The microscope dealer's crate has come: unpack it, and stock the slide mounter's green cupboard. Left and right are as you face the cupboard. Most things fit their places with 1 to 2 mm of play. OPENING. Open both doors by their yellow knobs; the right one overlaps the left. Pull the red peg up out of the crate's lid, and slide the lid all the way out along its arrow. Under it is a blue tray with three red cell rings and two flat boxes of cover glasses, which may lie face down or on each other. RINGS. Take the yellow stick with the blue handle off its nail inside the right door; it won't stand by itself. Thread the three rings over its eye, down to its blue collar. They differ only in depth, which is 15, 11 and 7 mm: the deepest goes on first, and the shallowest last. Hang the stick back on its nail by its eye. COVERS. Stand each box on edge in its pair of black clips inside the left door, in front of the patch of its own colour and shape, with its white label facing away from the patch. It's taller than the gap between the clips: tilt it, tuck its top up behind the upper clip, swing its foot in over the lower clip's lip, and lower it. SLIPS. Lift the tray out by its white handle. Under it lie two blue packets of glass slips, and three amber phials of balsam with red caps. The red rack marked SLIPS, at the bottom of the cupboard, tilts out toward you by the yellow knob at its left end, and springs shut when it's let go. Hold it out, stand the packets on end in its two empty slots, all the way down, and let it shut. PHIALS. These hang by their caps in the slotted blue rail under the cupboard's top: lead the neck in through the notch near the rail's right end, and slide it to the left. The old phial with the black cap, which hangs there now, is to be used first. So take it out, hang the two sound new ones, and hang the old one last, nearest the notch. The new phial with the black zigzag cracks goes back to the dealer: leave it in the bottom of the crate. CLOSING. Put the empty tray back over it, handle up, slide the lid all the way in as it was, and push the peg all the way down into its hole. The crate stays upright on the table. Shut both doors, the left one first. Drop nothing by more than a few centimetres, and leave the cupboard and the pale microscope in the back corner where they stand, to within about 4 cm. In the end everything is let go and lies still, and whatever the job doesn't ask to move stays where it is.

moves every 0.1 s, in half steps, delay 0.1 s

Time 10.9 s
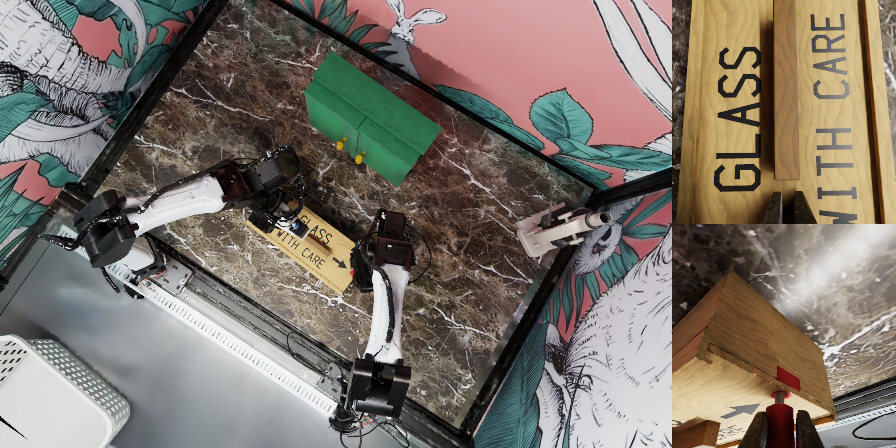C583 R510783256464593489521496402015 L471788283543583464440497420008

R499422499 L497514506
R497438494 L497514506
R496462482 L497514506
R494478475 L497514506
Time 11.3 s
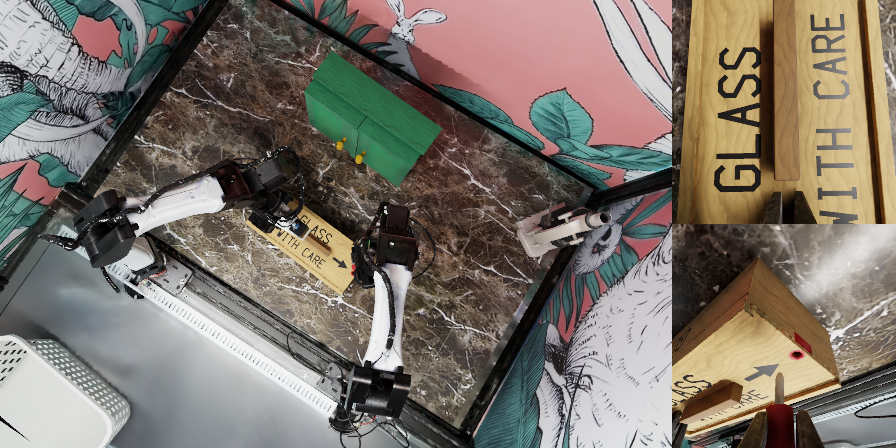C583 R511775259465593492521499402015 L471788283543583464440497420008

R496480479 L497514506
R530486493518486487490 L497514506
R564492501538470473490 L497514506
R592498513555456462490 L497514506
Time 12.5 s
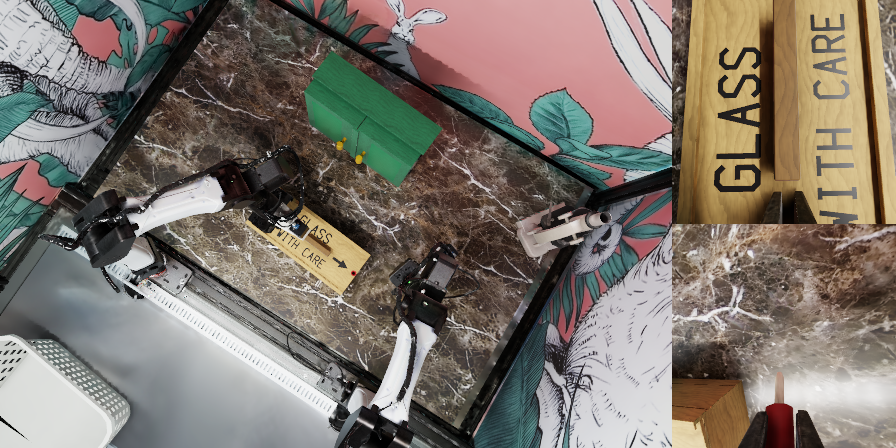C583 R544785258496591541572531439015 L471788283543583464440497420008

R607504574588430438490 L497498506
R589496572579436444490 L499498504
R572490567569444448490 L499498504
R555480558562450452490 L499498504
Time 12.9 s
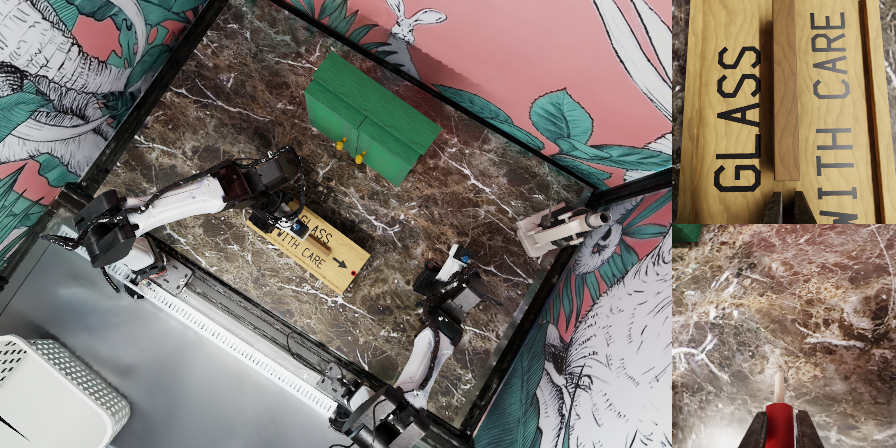C583 R558793263498575566590530468015 L471788283542584465440497420008

R551478551559454455490 L499498504
R551486540555458459490
R548492534552460462490
R538486530545466466490
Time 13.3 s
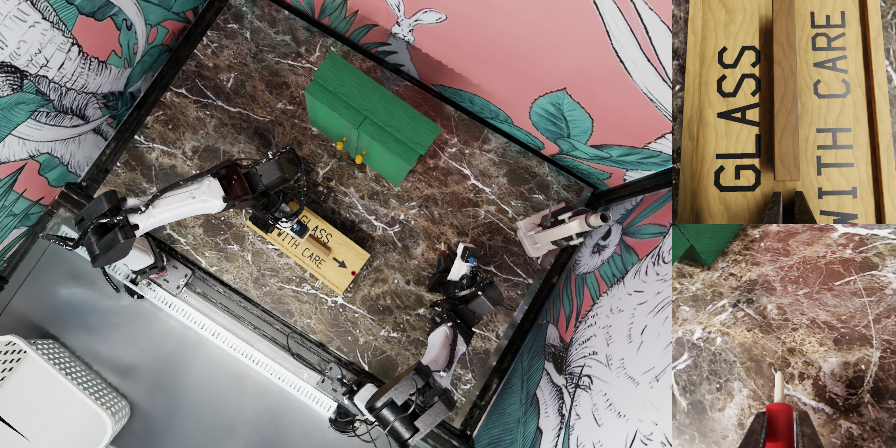C583 R565796266495562579597523488015 L471788283542584465440497420008

R531478528541470468490
R530466530540474469490
R531468528537476472490
R527480521531478475490
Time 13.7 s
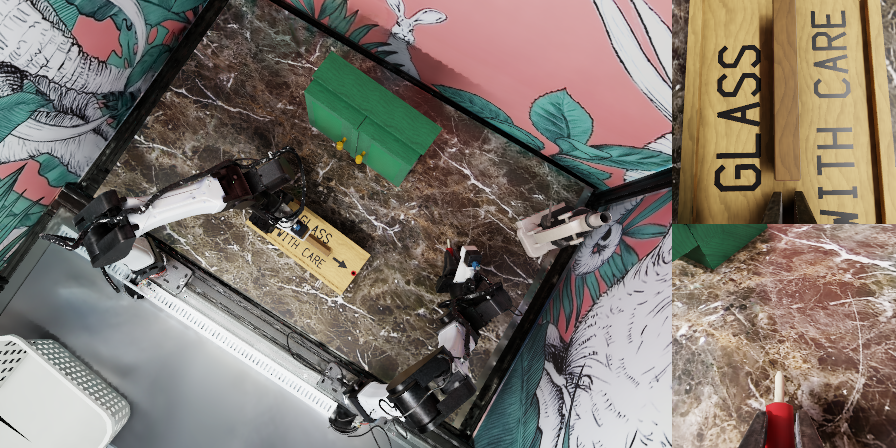C583 R570799268491551586599515501015 L471788283542584465440497420008

R523488517528480477490
R518494516525482480490
R520496514524484482490
R516502513521488484490
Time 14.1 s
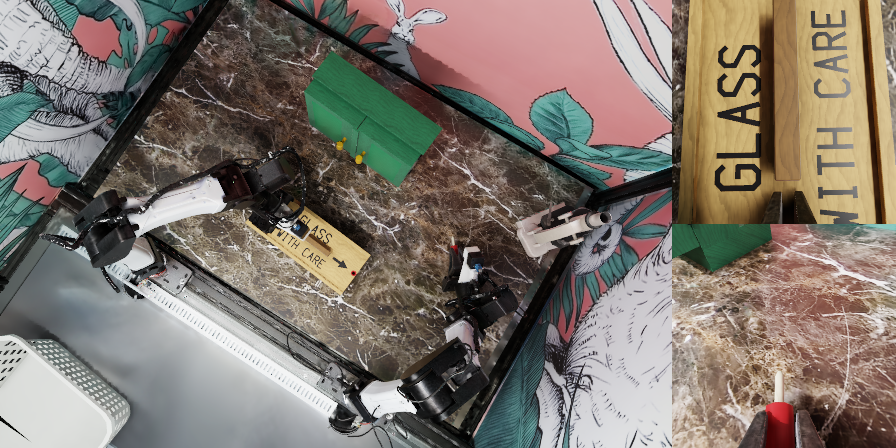C583 R573802269487544589599509510015 L471788283542584466440497420008

R510508510517490486490
R506504508516492487490
R506502506510494490490
R504502501507498493490
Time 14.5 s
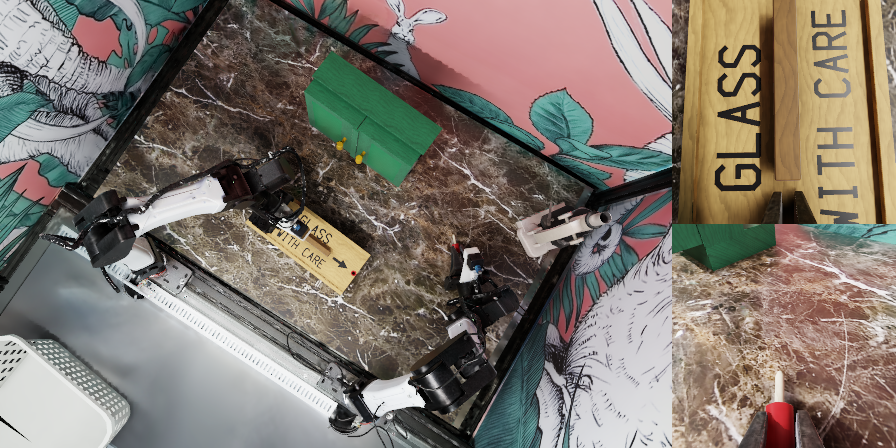C583 R574803270486539591599504514015 L471788283542584466440497420008

R503502500
R503502500
hold
hold
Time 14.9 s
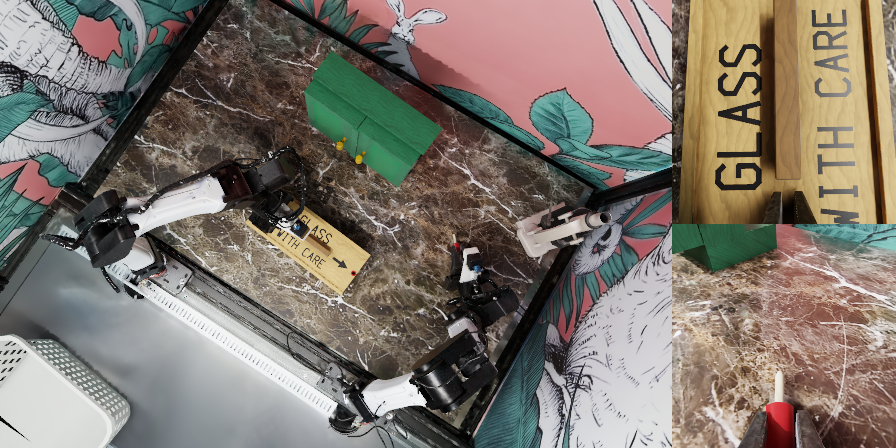C583 R575803271486537592599502514015 L471788283542584466440497420008

hold
hold
hold
R499502496
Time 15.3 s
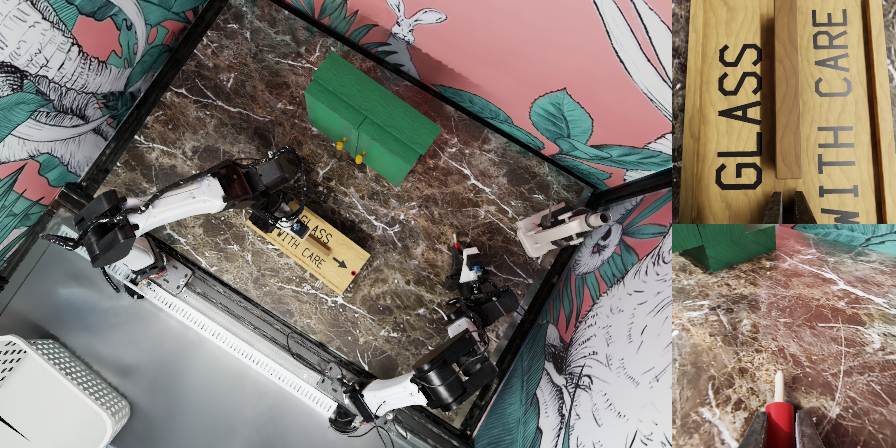C583 R575803271486537592599501514015 L471788283542584466440497420008

hold
hold
hold
hold
R497502500499500501515 L501500499
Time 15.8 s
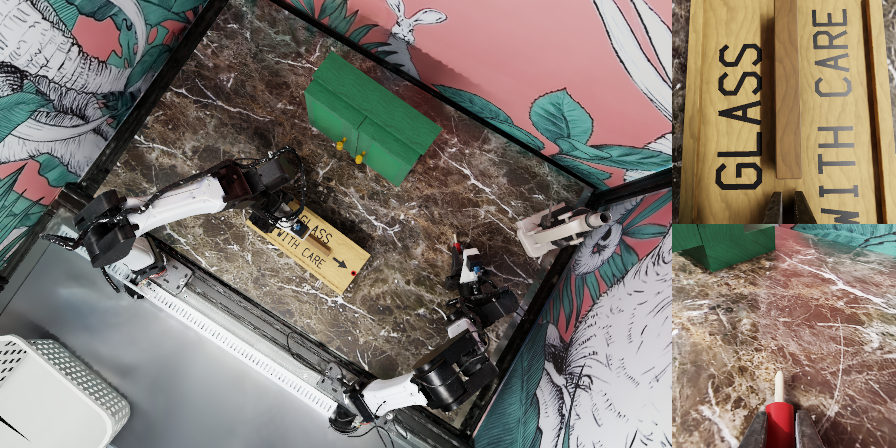C583 R575803271487537592599500514015 L471788283542584466440497420008

R497502500499500501515
R500478494499500501512
R501452490 L501502496
R503428486 L501502496
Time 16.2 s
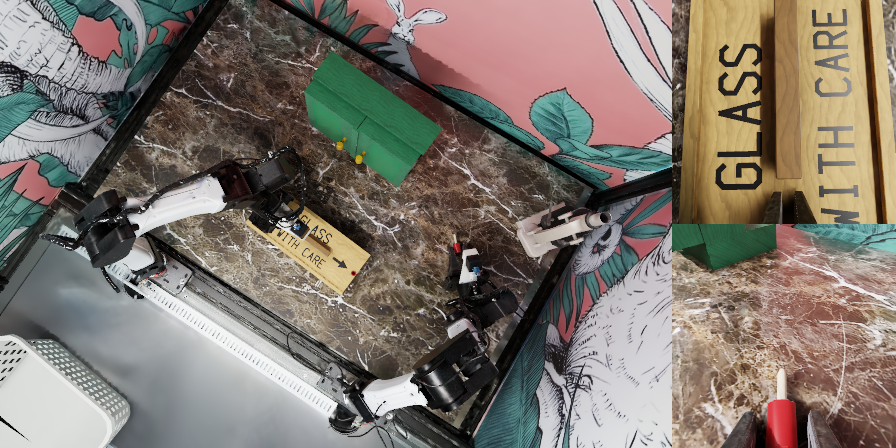C583 R574804270486537592599502514028 L471788283542584466440497420008

R506406486 L501502496
R496382487501494493500 L511502489
R484370487499488493500 L520502483
R455378472489474489500 L530502479
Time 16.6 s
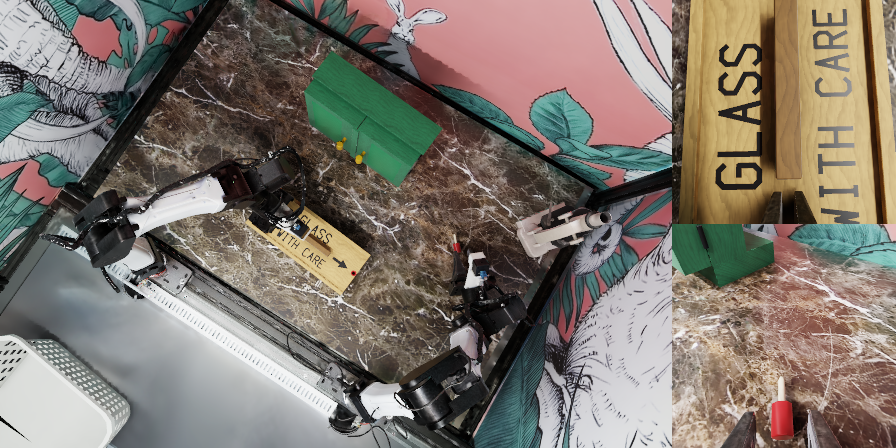C583 R575793267487539591599503513028 L471788283542584466440498420008

R427396452480462486500 L537502472
R397428431472450486500 L545502466
R376450418465444487500 L550502465494500497500
R366466408462442487500 L552502462493500496500
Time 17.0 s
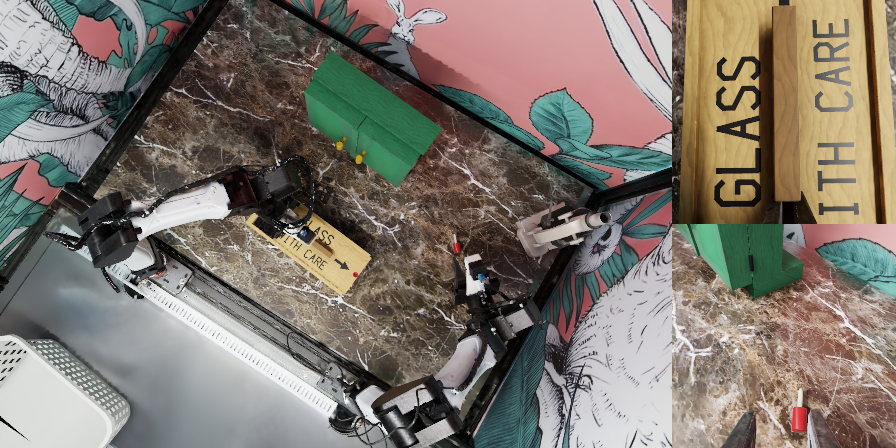C583 R568777262477548585596494529028 L475788280540586468440499420008

R364472401459440484500 L554502460493500496500
R363480397459438482500 L557502458493498496500
R364486398459436479500 L561502456493498496500
R367496398458436477507 L564502453493498496500
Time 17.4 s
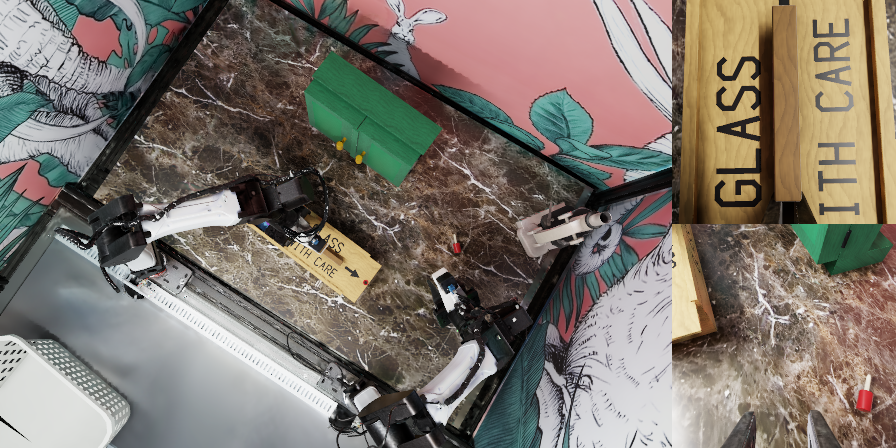C583 R549774248460567563582495557028 L482788275541586468440499420008

R373502395458436477507 L565502452493500496500
R407504418467454484500 L564502451494500497500
R445500442477472491500 L564502451494498497500
R475496466487486496500 L561502451494498497500
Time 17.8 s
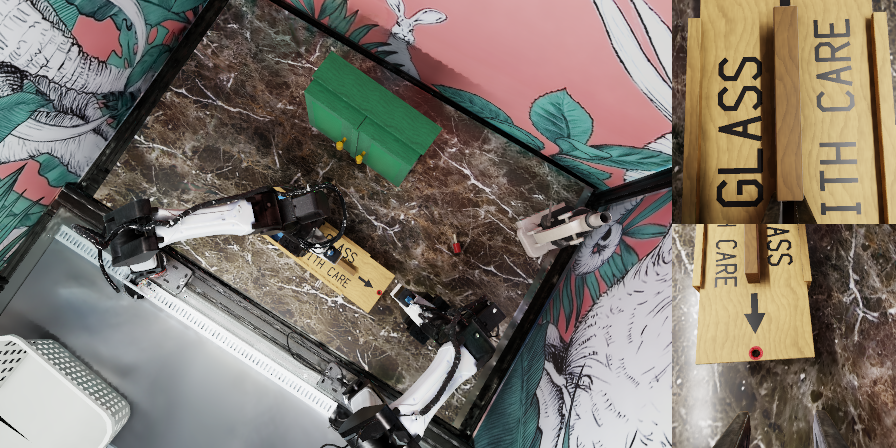C583 R536774239454578543566497575035 L489788269541586468439499420008

R484494479493492499500 L562502452493498496500
R486490483494496500500 L562502452493498496500
R486490486 L562502452493498496500
R487490490 L562502449493500496500
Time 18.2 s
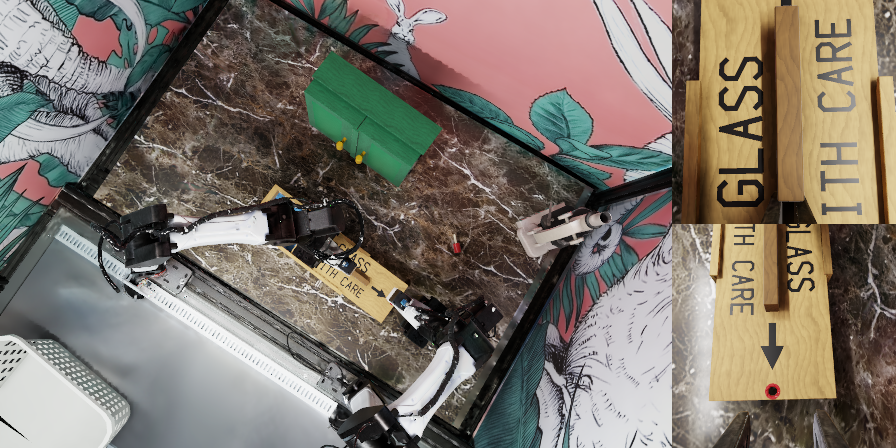C583 R535775237454580538563499578035 L497788264541586468440499420008

R490490493 L562502449494500497500
R494494497 L562502449493500499500
L559502449493500499500
L557502449493498499500
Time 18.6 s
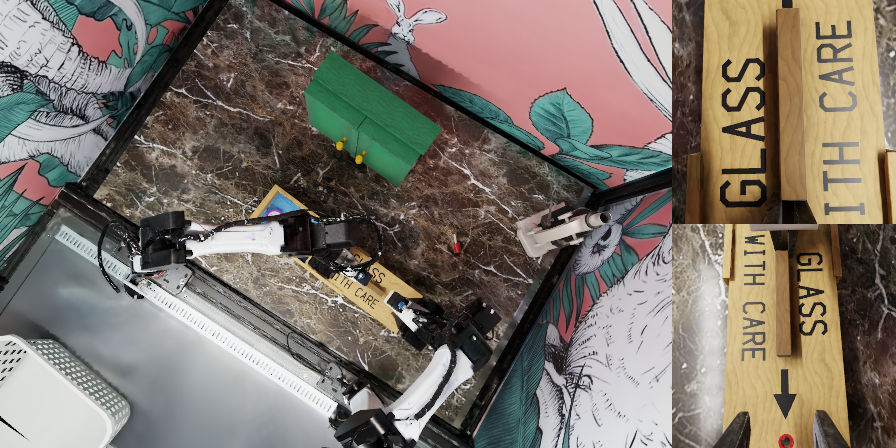C583 R533773235453580537563500578035 L506788257541585468440500420008

L554502449493498499500
L540502460493500499500
L525502472493500499500
L504486490493500499500
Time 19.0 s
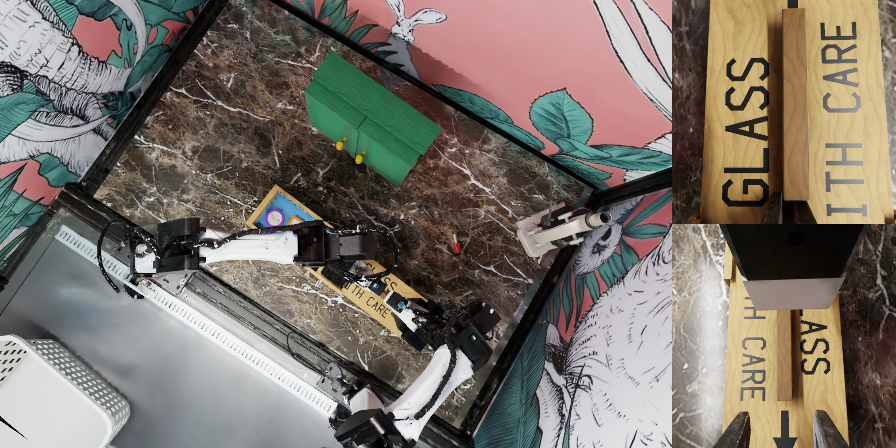C583 R533773235453580537562501578035 L512788253541585469440500420008

L492470503493500499500
L482456510493500499500
L472440511494502497500
L452434537492502492500
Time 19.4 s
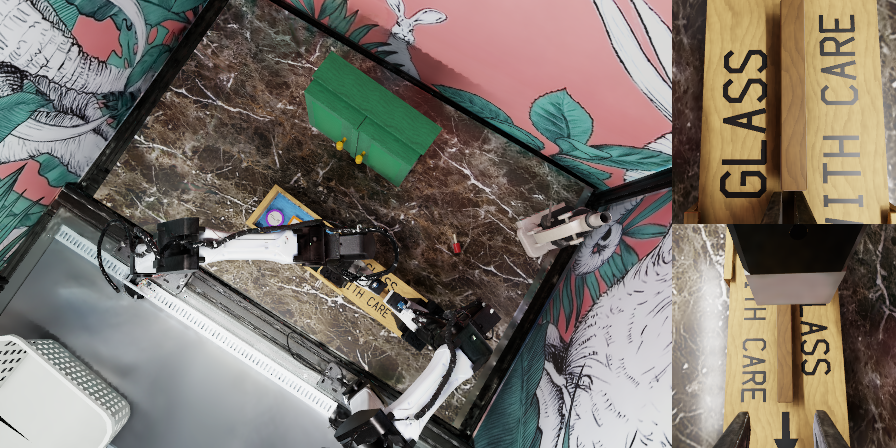C583 R533773235453580537562501578035 L510787254540587469442498419008

L436434558490504487500
R472500525 L422452575486506486507
R443498548 L426464579484508482507
R418498565 L426476573484512479507
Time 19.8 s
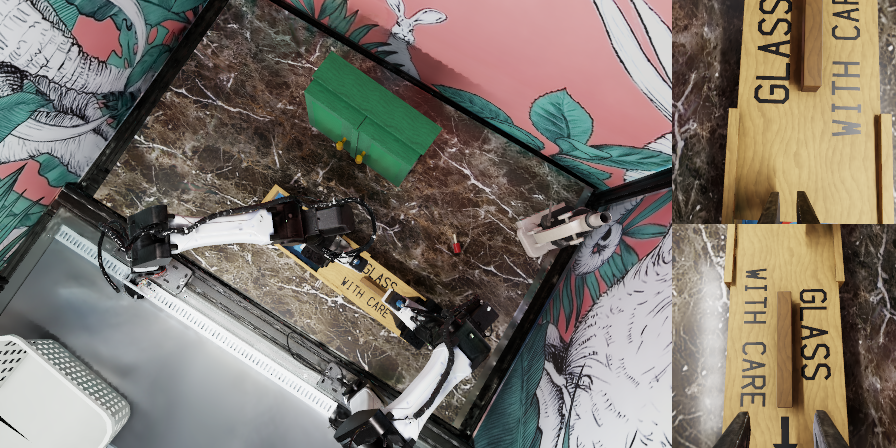C583 R531773237453581536560500580035 L499781267542585469445497417012

R415500571501508501500 L432476568484514476500
R446516556501514504500 L439470566486516475506
R476532541501516504500 L441466568486516472505
R501536524501516504500 L436468566486516472506
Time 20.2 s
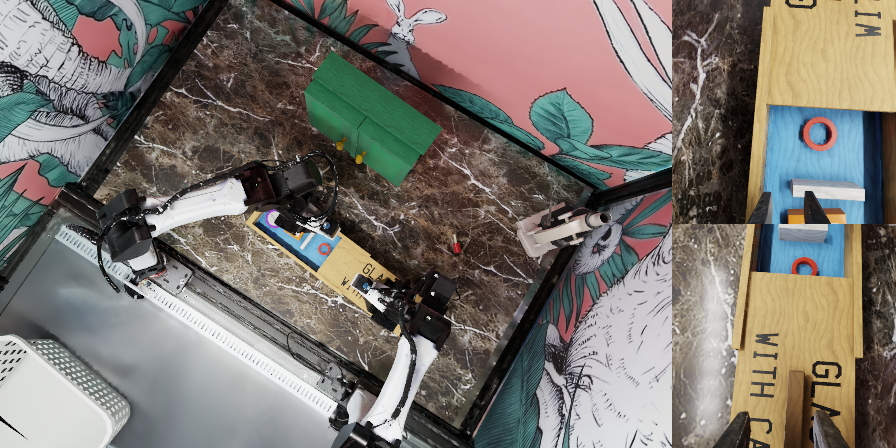C583 R517774245452581533557500582035 L486781283546582466446496416020

R506532517503512503500 L428474564486516475500
R506520514504508501500 L426478562486516475506
R503514511503506503500 L428480561486518475505
R501510510 L453502530487518479500
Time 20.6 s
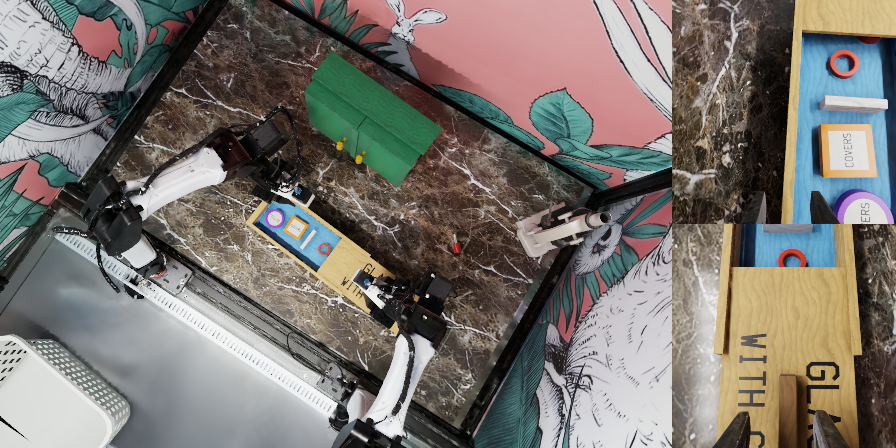C583 R517778247454581536561499579035 L471780302553577463446497416029

R500508506 L480524500487518482500
R499508504 L504524476489516486500
R499508504 L510516473487514487500
R499506504 L516498482492510486500
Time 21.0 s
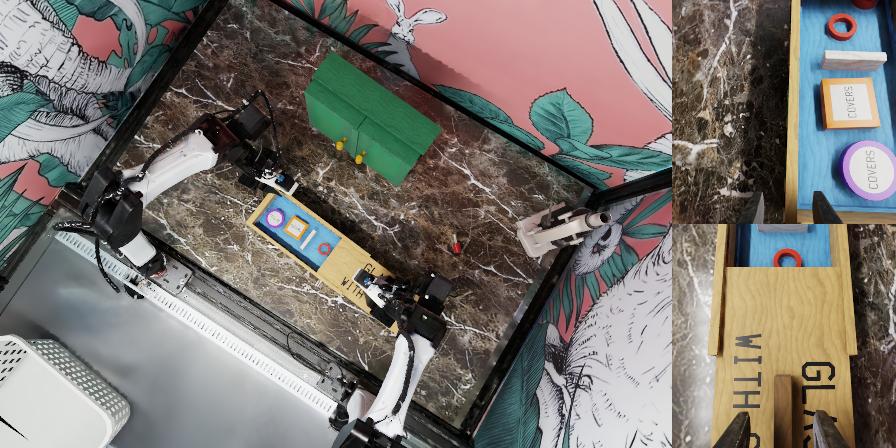C583 R518778247454581537562499579035 L467784304553575459443496418029

R499504504 L517492483492508486500
L516492484493506487500
L516492484492506489500
L511494486492504492500
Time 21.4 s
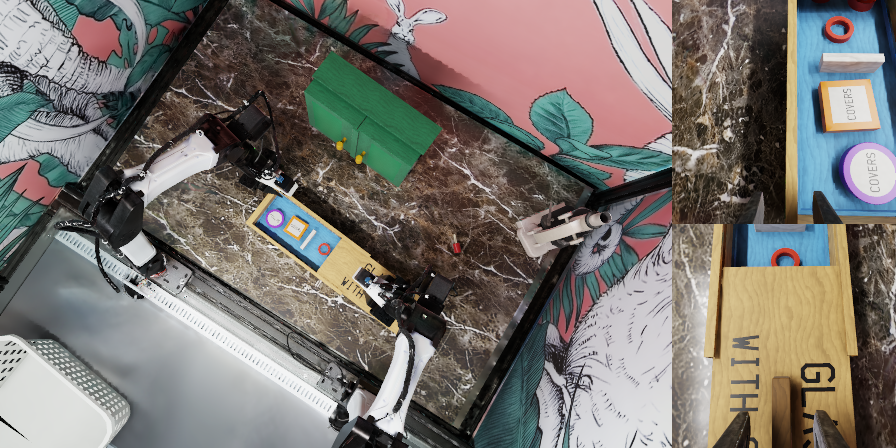C583 R518779248454580537562500578035 L468783304555573458441498419029

L508498489493504493500
L504498493
L501498496
hold
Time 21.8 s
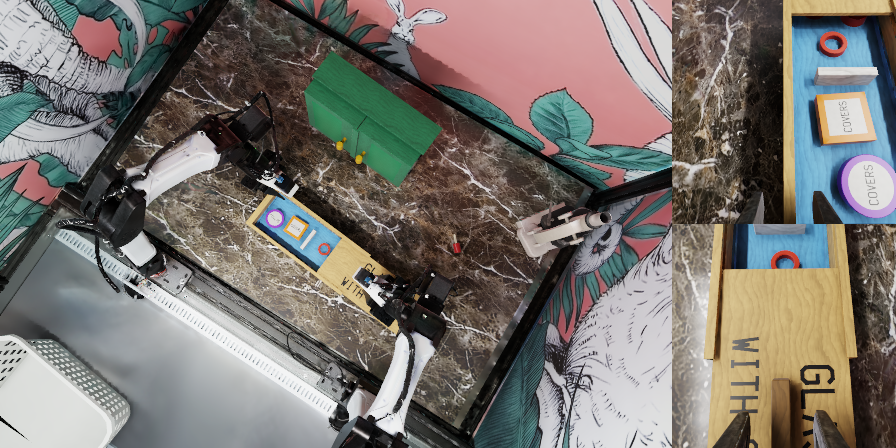C583 R517779248453580538562500578035 L469783303556570455440497420029

hold
hold
hold
R497510500 L501514499
R496518501 L504526496
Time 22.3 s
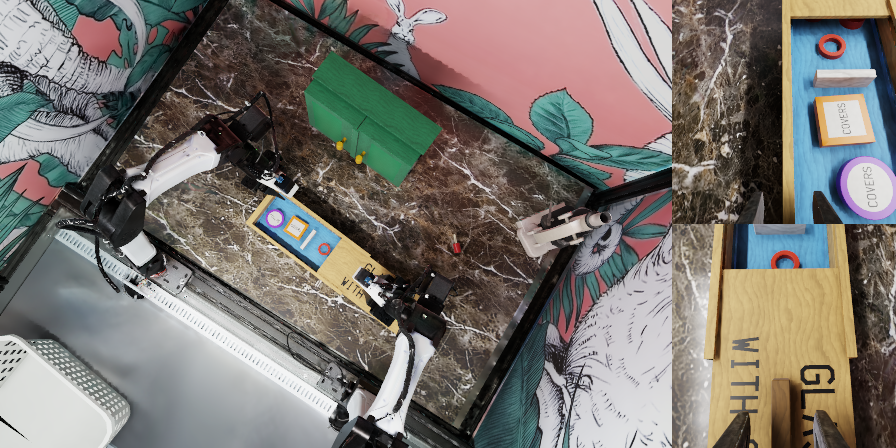C583 R517779248453580538562500578035 L469783302556569455440497420029

R496518501 L504524496
R496516507 L506524497
R497514508 L507520501
R497514508 L507520501
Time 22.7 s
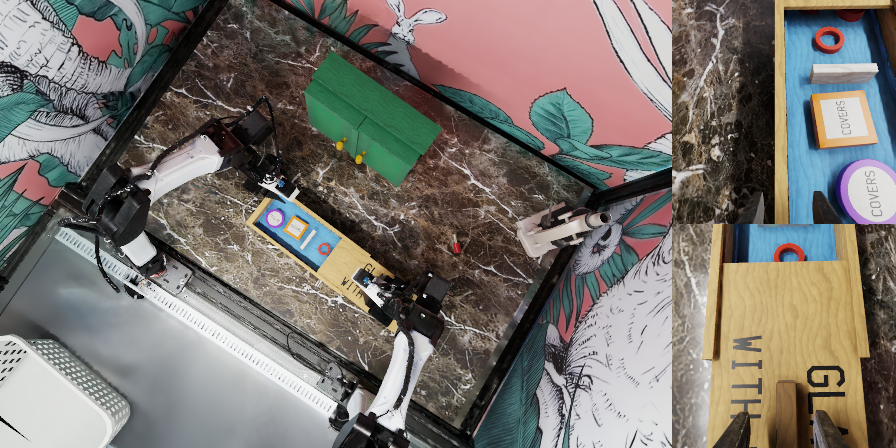C583 R517782248453580537562501578035 L469786301556569454439497421029

R497512508 L507518501
R497512508 L507512504
R497514508 L506506506
R497516508 L503502506
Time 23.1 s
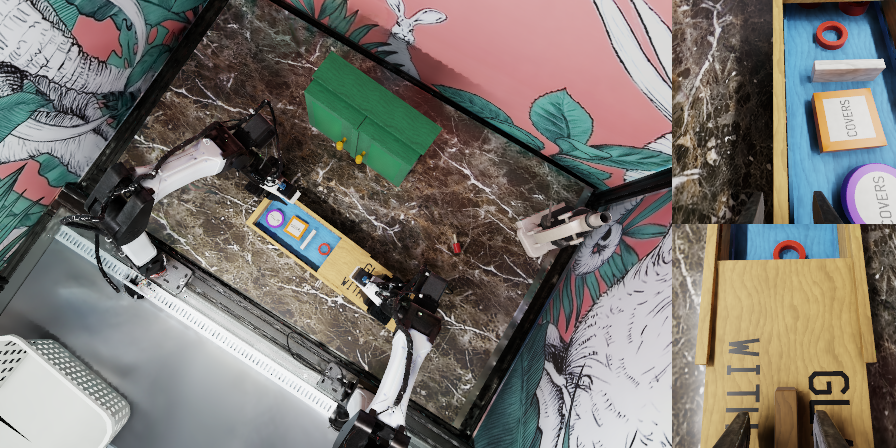C583 R516784248453580537562501578035 L470789300556569454438498421029

R499514507 L500502506
R500506508 L499502504
R501502507 L499502504
R503500506 L499502504501498501494
